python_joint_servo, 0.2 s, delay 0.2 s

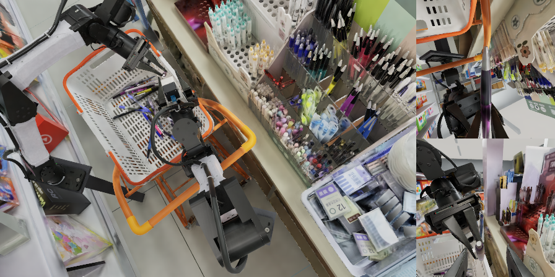R joints 42 77 21 65 8 0, 306 -70 244, 82 55 16, 55 -83 -1, 41. L joints -28 119 110 -60 60 -93, 335 -31 217, -24 -84 -48, 86 -42 31, 9. Camera -11 -356 907, 25 20 -95, 25 -96 -14
right.servo_j([0.725, 1.344, 0.372, 1.126, 0.141, -0.004])
right.gripper.move(0.041)
left.servo_j([-0.483, 2.078, 1.914, -1.053, 1.042, -1.621])
left.gripper.move(0.009)

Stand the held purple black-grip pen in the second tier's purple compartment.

right.servo_j([0.740, 1.376, 0.423, 1.127, 0.145, -0.025])
right.gripper.move(0.042)
left.servo_j([-0.480, 2.084, 1.902, -1.039, 1.066, -1.633])
left.gripper.move(0.000)
